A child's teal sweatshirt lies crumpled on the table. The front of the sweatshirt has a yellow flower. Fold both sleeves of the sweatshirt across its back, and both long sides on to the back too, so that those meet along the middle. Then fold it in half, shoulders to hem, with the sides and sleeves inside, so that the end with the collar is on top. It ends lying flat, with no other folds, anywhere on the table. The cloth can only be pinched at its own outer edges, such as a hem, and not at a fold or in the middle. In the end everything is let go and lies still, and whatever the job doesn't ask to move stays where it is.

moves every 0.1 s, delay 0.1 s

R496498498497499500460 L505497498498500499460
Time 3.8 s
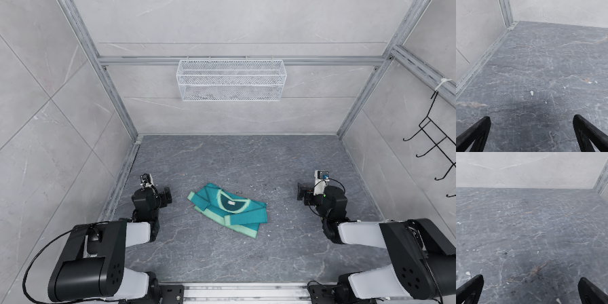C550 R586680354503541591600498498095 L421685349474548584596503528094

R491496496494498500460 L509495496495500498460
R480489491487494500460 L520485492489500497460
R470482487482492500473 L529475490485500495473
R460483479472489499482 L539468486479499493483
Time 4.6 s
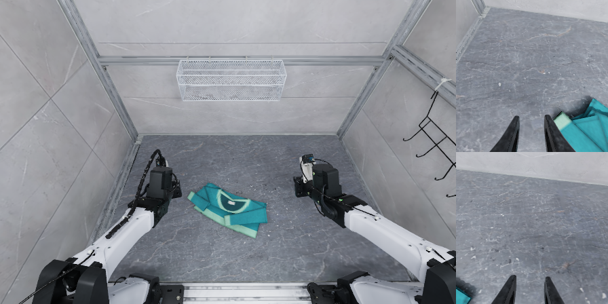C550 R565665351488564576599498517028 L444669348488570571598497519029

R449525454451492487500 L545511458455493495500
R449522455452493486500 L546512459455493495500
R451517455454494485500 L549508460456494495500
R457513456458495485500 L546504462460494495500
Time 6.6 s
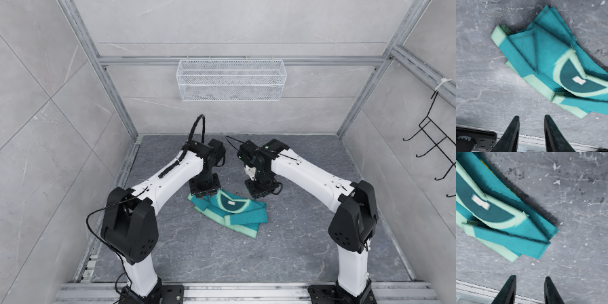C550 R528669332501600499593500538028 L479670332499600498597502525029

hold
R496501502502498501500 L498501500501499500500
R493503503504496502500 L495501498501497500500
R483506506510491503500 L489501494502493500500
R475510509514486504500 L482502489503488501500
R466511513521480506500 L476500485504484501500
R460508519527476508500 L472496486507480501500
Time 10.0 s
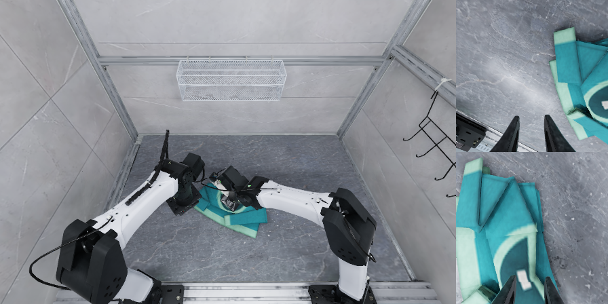C550 R500684342474587543561480577028 L462671321494600506577501564029

R493513511
R494509509
R496510509
R497512508
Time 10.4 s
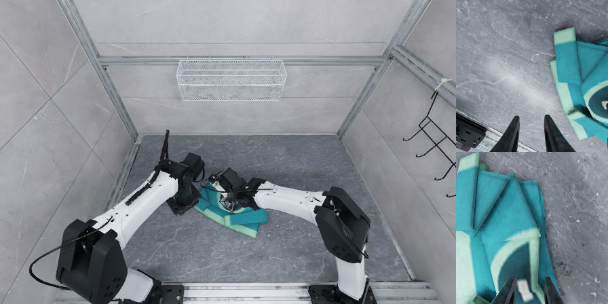C550 R499686343474586543561480577028 L462671321494600506577501564029

R498515508
R499517507
R500516505498501499495
R501514504498501499495
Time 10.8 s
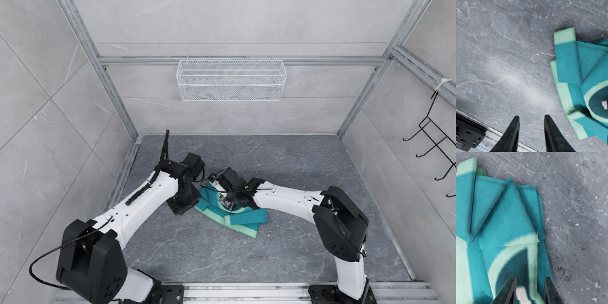C550 R498687344473585544561480576027 L462671321494600506577501564029

R501513503498500499495
R501512503498500499495
R501512503498501499495
R501512502498501499495
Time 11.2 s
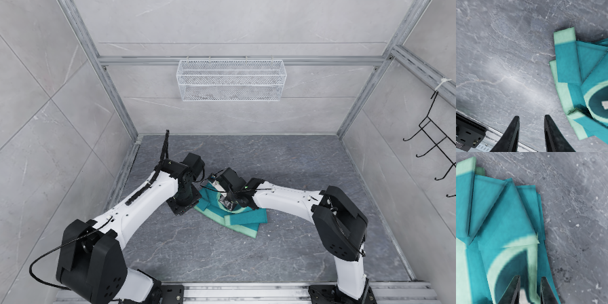C550 R498688344473585544561480576020 L462671321494600506577501564029

R501510502498500499495
R500505502499500500495
R498500501499500501495
R497498501500500501495
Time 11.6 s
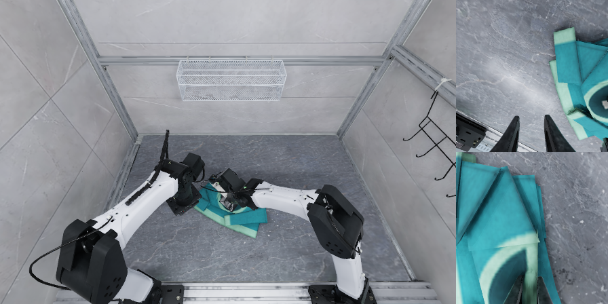C550 R499691345475587543561480576013 L462671321494600506577501564029

R497498500500500501495
R498498500500500500495
R498498500500500500495
R499499500500500500508
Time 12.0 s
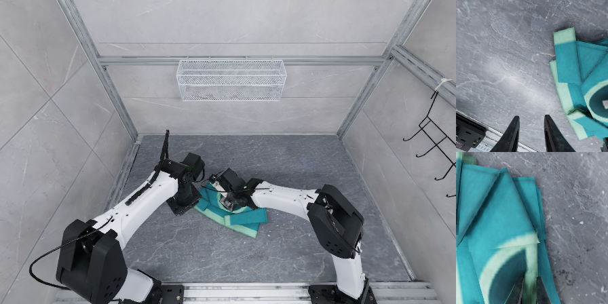C550 R498691345474586543562480576012 L462671321494600506577501564029

hold
R501502498
R501501498
R502502499
R502501499
R501501499
R501501499
hold
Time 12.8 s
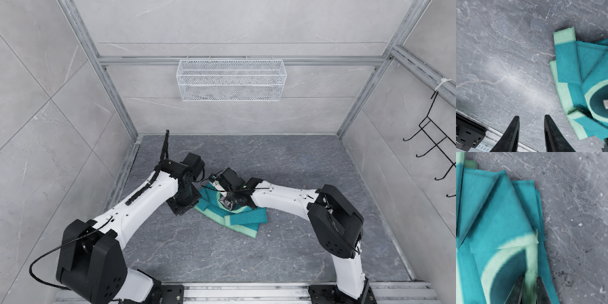C550 R498690345474586543562480576012 L462671321494600506577501564029

hold
hold
hold
R500495500502498501490
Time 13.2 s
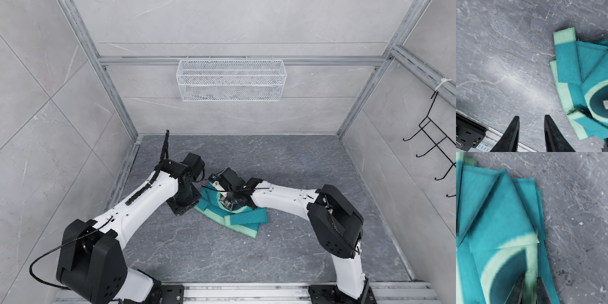C550 R498691345475587543561480576012 L462671321494600505577501564029

R501490499503497502490
R501477498507492504490
R502465497511489506490
R501449501515486507490
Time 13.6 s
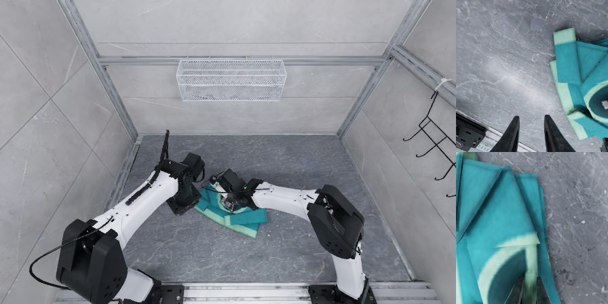C550 R499691344474587543559479578012 L462671321494600505577501564029

R499438507518484508490
R501438513518484505490
R505444515517485502490
R509450518514489500490
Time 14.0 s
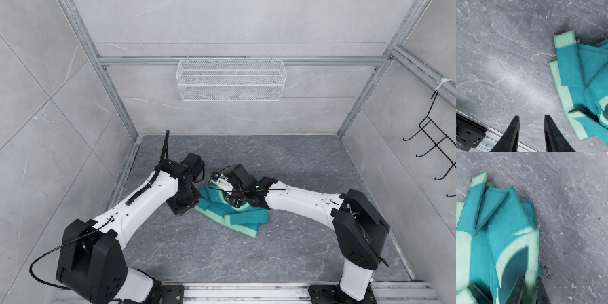C550 R500677345464579549550471582012 L462671321494600505577501564029

R511451520511492500490
R513450523509496501490
R514449524507498502490
R512457518505499502490
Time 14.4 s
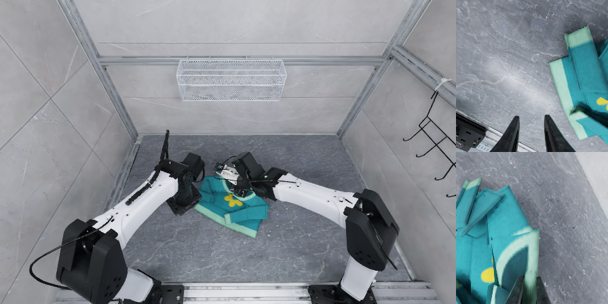C550 R504667353463576553545464582012 L462671321494600505577501564029

R510464512504499502490
R505475504503499502490
R502480499503498502490
R500481499503498502490
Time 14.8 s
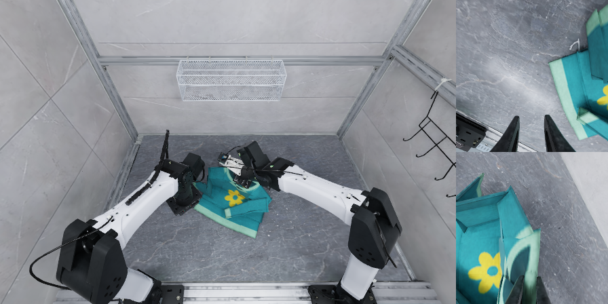C550 R507662357464576554545463581012 L462671321494600505577501564029

R500480500504498503490
R499479501504499503490
R499479501504499503490
R499480501504499503490
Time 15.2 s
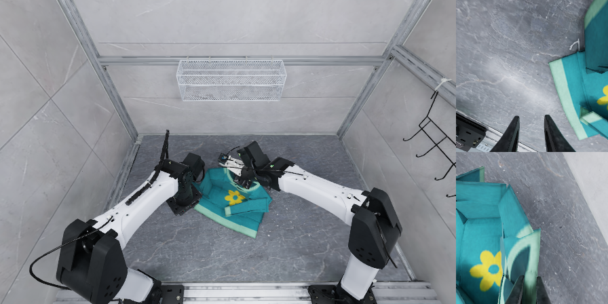C550 R507662356463576554545464582012 L462671321494600505577501564029

R499484501504499503490
R500491501
R499497502
R499502502
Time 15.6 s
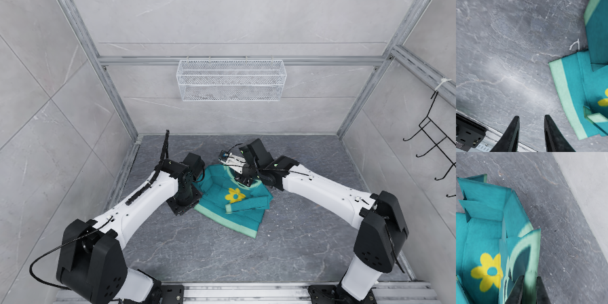C550 R507657356461573556545462581012 L462671321494600506577501564029

R499502502
R499503502
R499503501
R500504500
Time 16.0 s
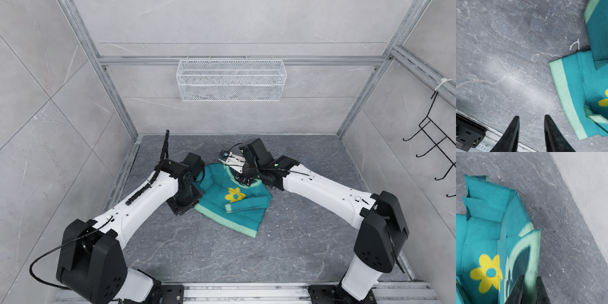C550 R507656357461573556545462581012 L462671321494600506577501564029

R500504500
R501505499
R501505499
R501505499
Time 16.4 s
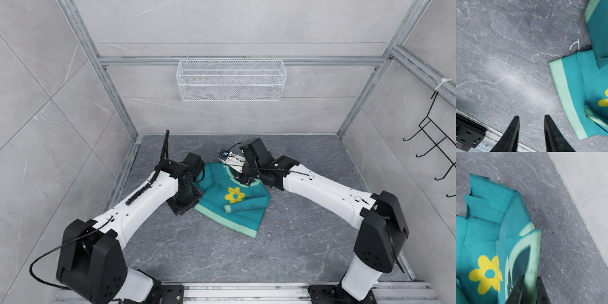C550 R507656357460572557545461580012 L462671321494600506577501564029

R501505499
R501504499
R500504500
R500502500
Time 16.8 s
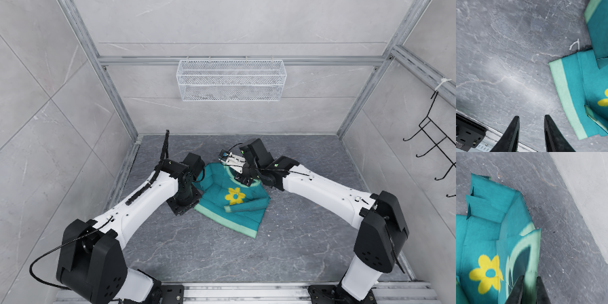C550 R507656357461572557545462581012 L462671321494600506577501564029

hold
R500502500
hold
hold
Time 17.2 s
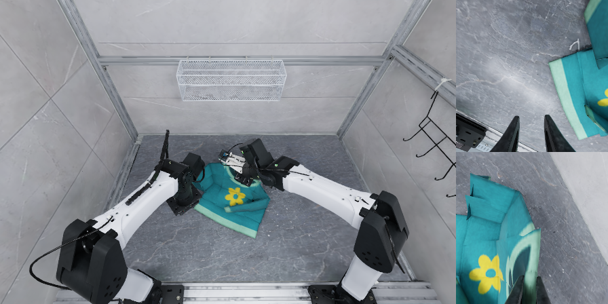C550 R507656357461572556545462581012 L462671321494600506577501564029

hold
hold
hold
hold
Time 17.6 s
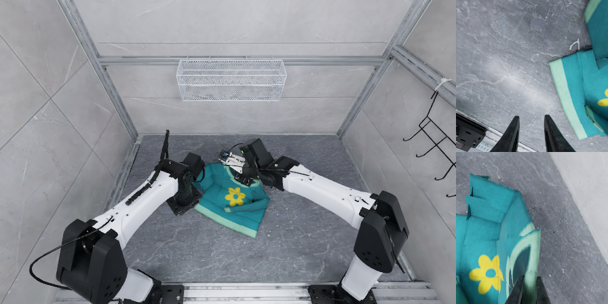C550 R507656357461572556545462581012 L462671321494600506577501564029

hold
hold
hold
hold
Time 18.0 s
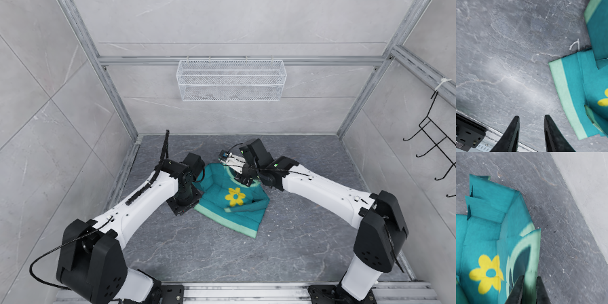C550 R507657357461573556545462581012 L462671321494600506577501564029

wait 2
R503503504498502500490
R505506508497504500490
R511513518495508501490
R516517526493512503490
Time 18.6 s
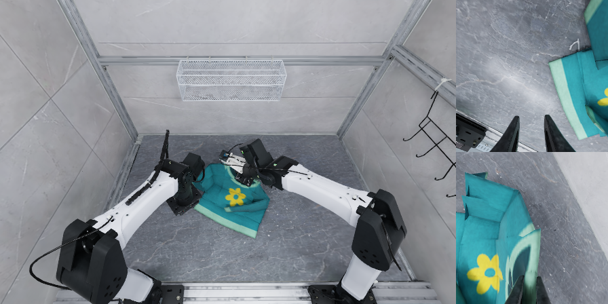C550 R508659358462574556546463581012 L462671321494600506577501564029

R519520531490514505490
R519522532488515505490
R517525529486513506490
R516529525485512506490
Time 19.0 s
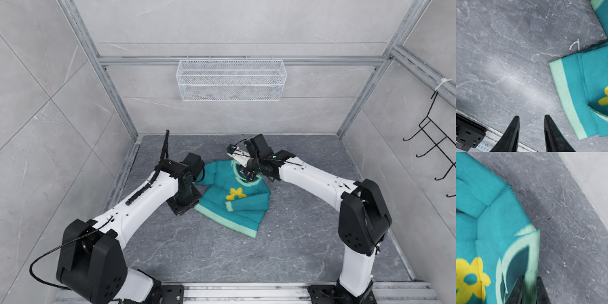C550 R515668369468578553557471577012 L462671321494600506577501564029

R517532520483512506490
R518533518482512506490
R521533513482512506490
R524533509482512505490
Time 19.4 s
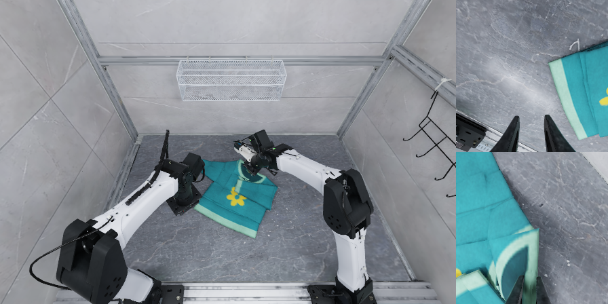C550 R522680378471585545568485572012 L462671321494600506577501564029

R530530503484512505490
R533526501486512504490
R538519497489512504490
R543518494490512503490
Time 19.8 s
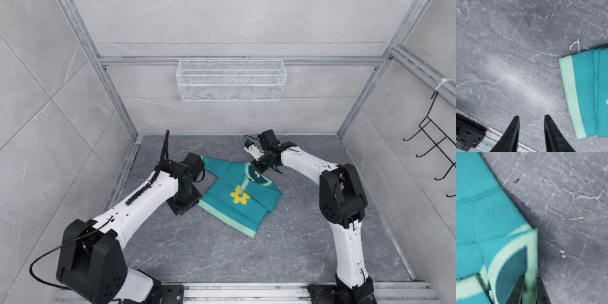C550 R532689382473589537577497564012 L462671321494600506577501564029

R546519489491512502490
R545511491495512501490
R542503493498512501490
R540496493500511501490
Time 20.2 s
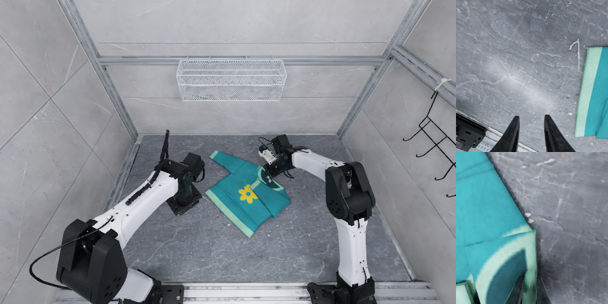C550 R548698380477592532585503553012 L462671321494600506577501564029

R532497493500509501490
R525498493499507500490
R513498493499504500490
R505498492
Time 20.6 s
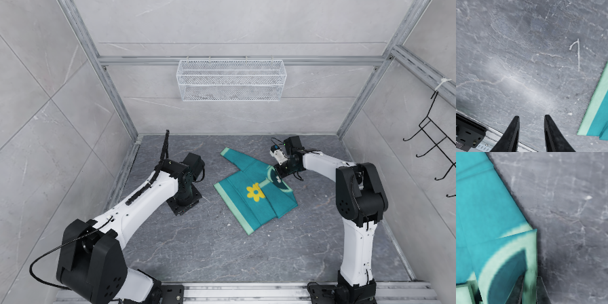C550 R559698380479591535589503546012 L462671321494600506577501564029

R502498491
R502498491497502500490
R501498491497502500490
R501498491497501500490
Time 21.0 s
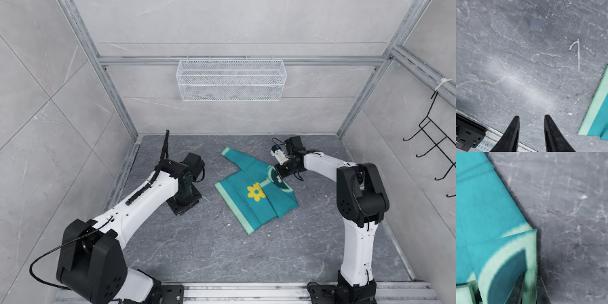C550 R559698380479591536589503545012 L462671321494600506577501564029

R501498493
R501498495
R500498498
R500498500
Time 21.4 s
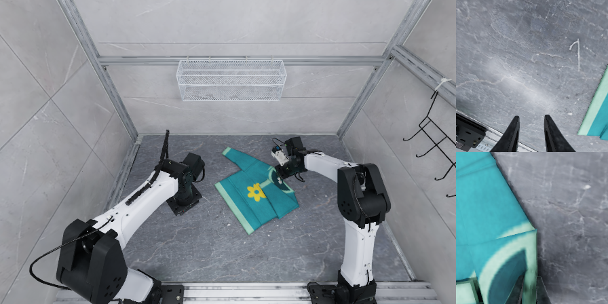C550 R559698377479592534590504544012 L462671321494600506577501564029

R499498501
R499498502
R500498502
R500498502
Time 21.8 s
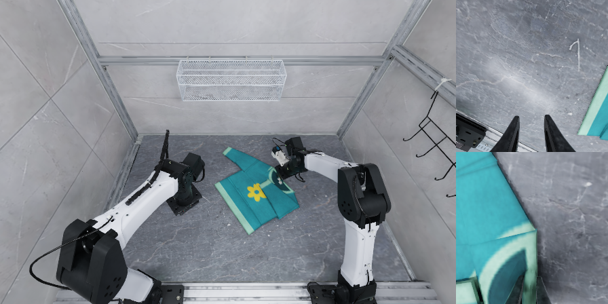C550 R560698377480592533590504544012 L462671321494600506577501564029

R499498502
R499498502
R499498502
R500498502
R500498502
R499498502
R499498502
R499498502
R500498502
R500498502
R500499502
R499499502501500500519
R499499502501500500519
R500499502501500500516
R500499502
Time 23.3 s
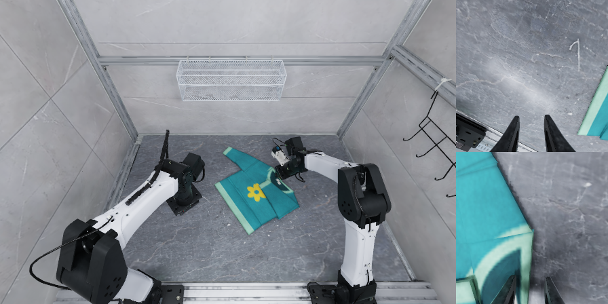C550 R560698377480592533590504544029 L462671321494600506577501564029

R500499502
R499499501
R500499501
R500498501 L501501500
hold
